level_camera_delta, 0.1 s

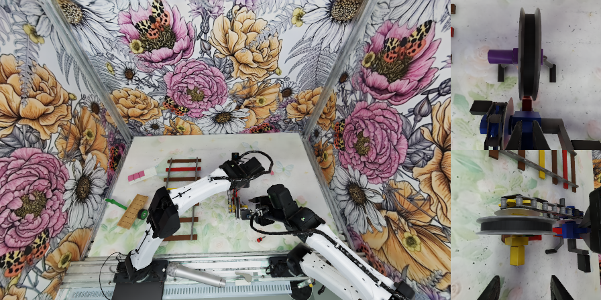R 105 724 294, -56 71 44, -5 -55 83, 48. L 43 735 427, -2 86 51, 100 0 3, 10. Camera 885, 0 77 63, 100 0 0

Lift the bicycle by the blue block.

R532490510507505518495 L500500500500500500490
